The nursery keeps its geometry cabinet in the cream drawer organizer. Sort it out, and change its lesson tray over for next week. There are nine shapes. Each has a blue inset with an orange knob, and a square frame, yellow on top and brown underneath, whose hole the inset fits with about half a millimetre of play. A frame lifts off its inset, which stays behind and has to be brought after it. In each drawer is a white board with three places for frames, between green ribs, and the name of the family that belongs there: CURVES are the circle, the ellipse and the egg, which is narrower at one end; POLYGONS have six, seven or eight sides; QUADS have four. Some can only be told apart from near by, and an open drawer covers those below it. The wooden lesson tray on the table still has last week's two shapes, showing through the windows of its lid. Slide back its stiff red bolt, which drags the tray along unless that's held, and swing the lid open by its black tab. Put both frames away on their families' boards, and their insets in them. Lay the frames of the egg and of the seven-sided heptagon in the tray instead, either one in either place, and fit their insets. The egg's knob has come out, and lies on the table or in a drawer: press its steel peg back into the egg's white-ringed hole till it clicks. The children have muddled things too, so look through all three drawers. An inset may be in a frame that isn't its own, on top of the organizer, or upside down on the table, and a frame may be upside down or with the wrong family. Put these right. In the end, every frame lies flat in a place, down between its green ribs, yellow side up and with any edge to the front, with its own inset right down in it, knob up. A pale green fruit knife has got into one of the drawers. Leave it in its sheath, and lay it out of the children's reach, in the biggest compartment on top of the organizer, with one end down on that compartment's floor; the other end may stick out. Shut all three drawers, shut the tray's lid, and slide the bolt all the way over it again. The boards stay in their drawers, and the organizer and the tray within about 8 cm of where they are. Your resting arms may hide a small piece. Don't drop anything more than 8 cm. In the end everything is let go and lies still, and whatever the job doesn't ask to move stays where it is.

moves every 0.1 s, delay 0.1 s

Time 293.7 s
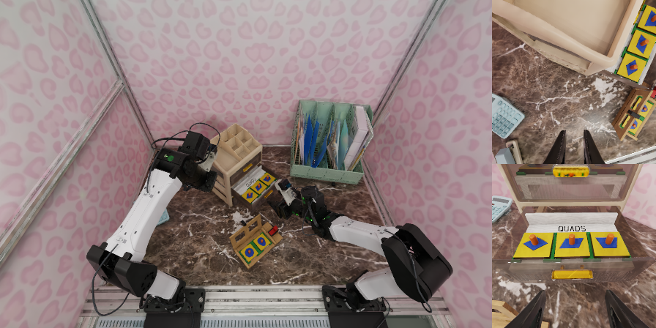C550 R525688364436543564571500571065 L466654359513591539593502464019

R494496502 L499497493
R495497502 L499497494
R495497502 L498497494
R496497502 L499496495
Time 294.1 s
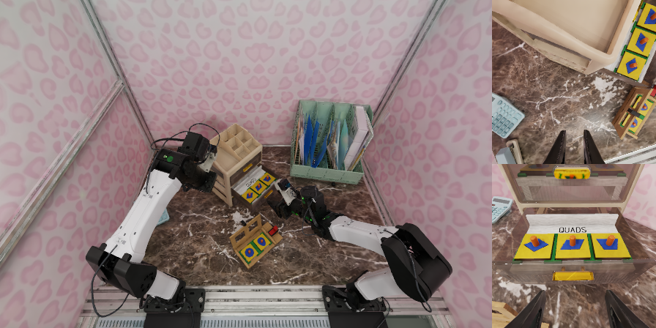C550 R525687364436542564571500571065 L465654358513591538593502463019

R497498501 L499497497
R498499500
R499500499
hold
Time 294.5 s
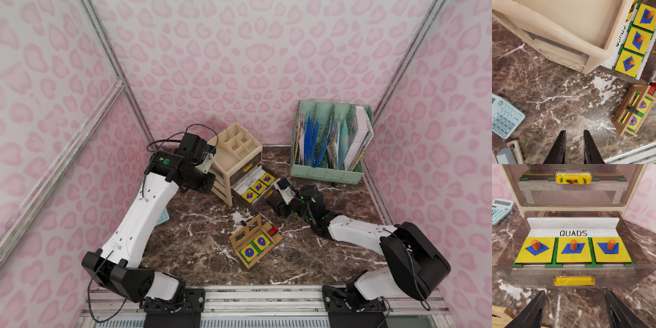C550 R524687365435541564570500571065 L465653356515591539592502461019

hold
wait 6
R493503506
R486505513
R477503522
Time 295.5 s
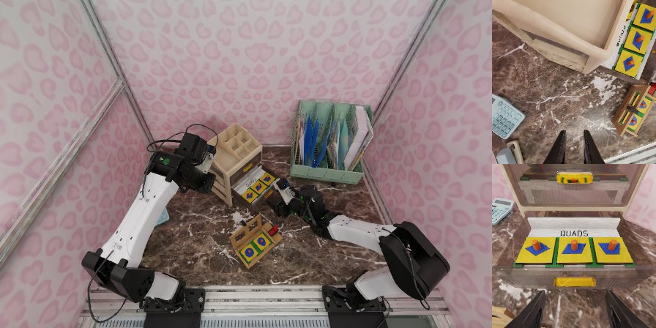C550 R524687365435541564570500572065 L465653357515591539592502461019

R472500527
R470496530503501503500
R469495531505502504500
R470495531505502506500
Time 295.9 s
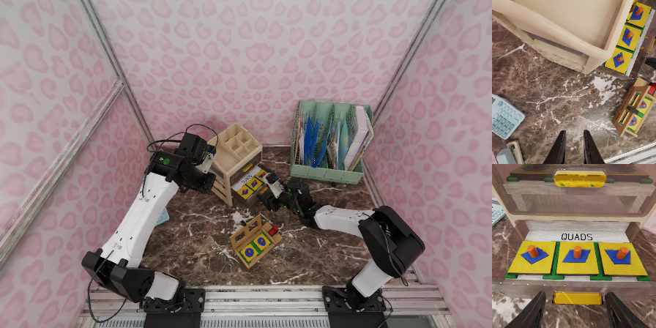C550 R514689374434542562568500573065 L465653357515591540592502461019

R469494531505502506500
R472494530505502506500
R474494527505503506500
R481494521504503506500
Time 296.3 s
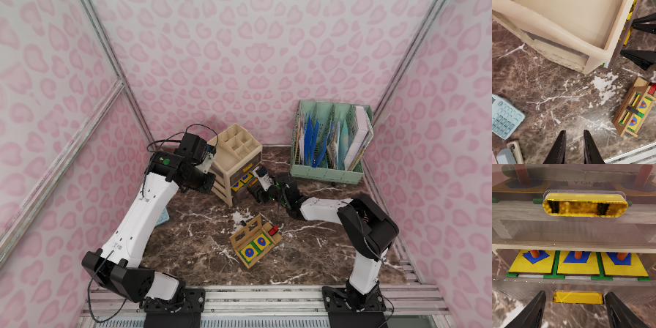C550 R504689383432537563567499574065 L465653357515591540592502461019

R486494517503503505500
R492494512502503504500
R495494509501503503500
R497495506501503502500
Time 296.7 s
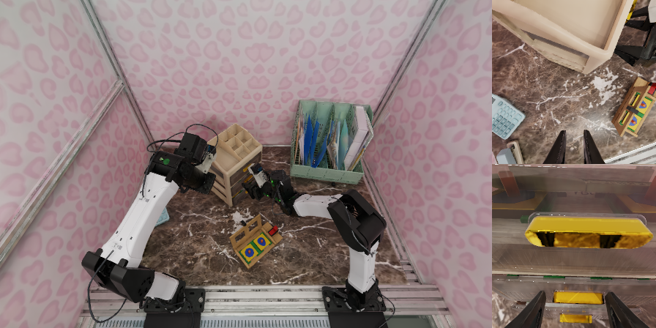C550 R500689387431533564568499574065 L465653357515591540592502461019

R499496505501503502500
R508498498501503501500
R517498492501503501500
R520497489500503501500
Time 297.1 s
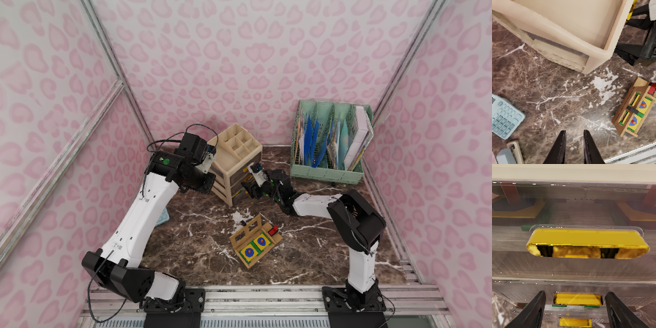C550 R499689387431533564568499573065 L465653357515591540592502461019

R521491489500503501500
R517478493501502502500
R518473495501502501500
R522464496497502497500
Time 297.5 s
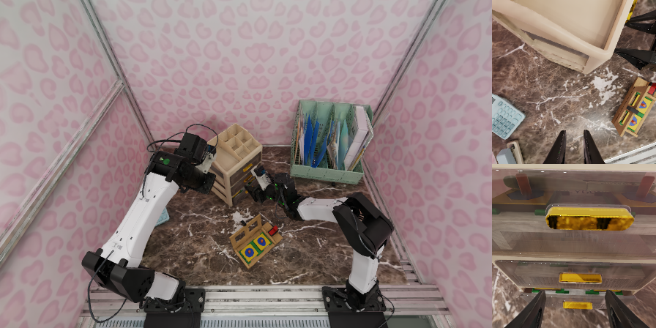C550 R503687383431532565568499573065 L465653357515591540592502461019

R523459494493500494500
R508459496493500494500
R491460499495501496500
R490484497495501496500
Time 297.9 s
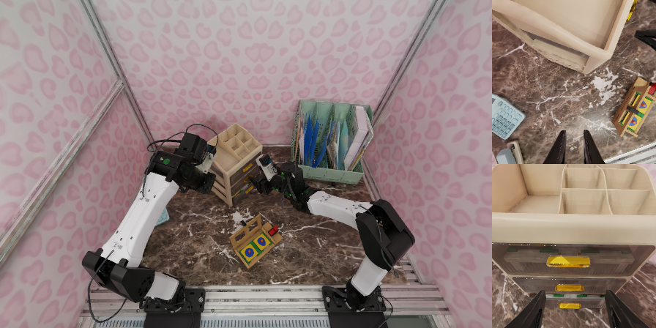C550 R507674384432533565569499573065 L465653357515591539592502461019

R497505494494502495500
R505517496493503495500
R508514499495504496500
R507510500496504497500
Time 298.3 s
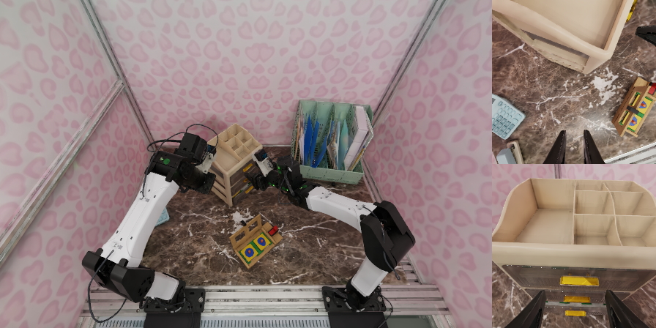C550 R503667383431535563567499574065 L465653357515591539592502461019

R507508501497504498500
R506507500497503498500
R504504500
R503503499
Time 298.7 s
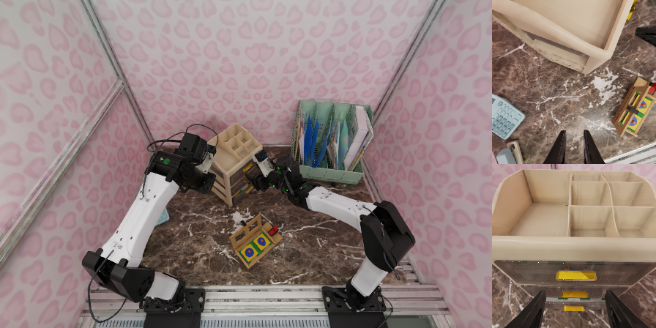C550 R504669383433538564569499572065 L465653357515591539592502461019

hold
hold
hold
R500498500
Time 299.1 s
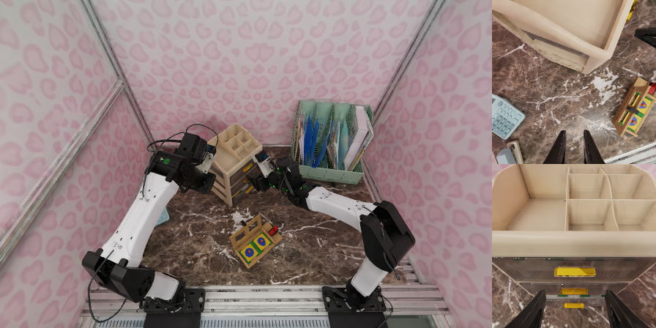C550 R505670383434539564570500572065 L465653357515591539592502461019

R500497500
R500497500
R495497504
R490497509
R487496512
R484497515
R486502512
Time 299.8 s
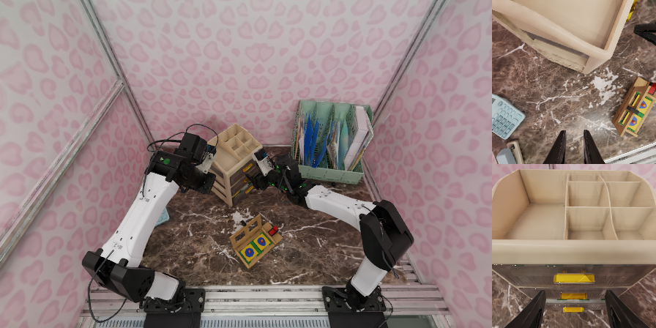C550 R503668385434538565570499572065 L465653357515591539592502461019

R488506509
R492507505
R493505504
R494504503
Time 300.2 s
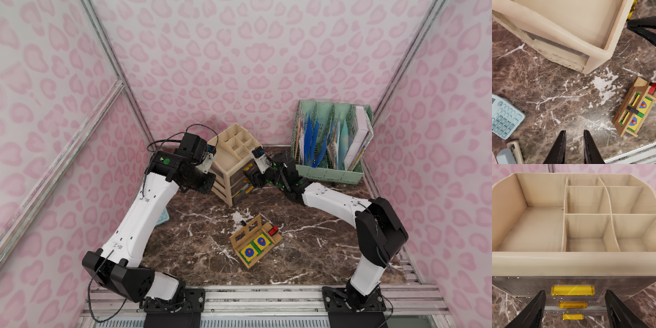C550 R502668387434538565570499572065 L465653357515591539592502461019

R494504503
R494503503
R494503504
R494503504500500500490
R495503503500500500490
R497503502500500500494
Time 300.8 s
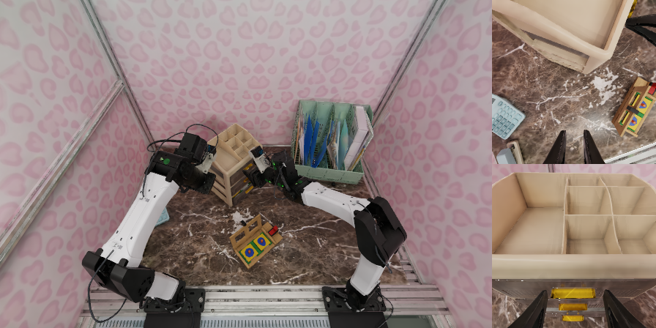C550 R501668387434538565570500572059 L465653357515591539592502461019

R498501501
R499498501
R500497501
R500497501501500501482
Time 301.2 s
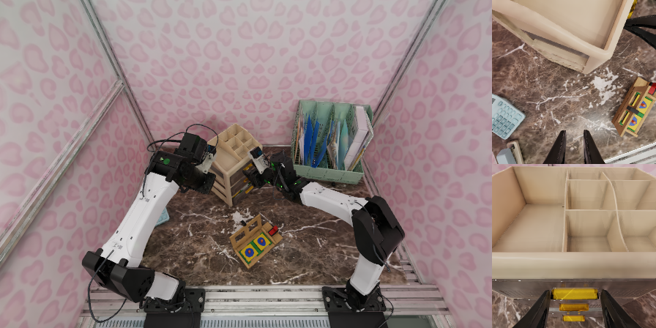C550 R500670387434539564570500572056 L465653357515591539592502461019

R500498501501500501482
R500498501501500500490
R500498501501500500490
R500498501501500500490
R500498501
R500498501
R505498498
R510498495
R518498488
R523499479
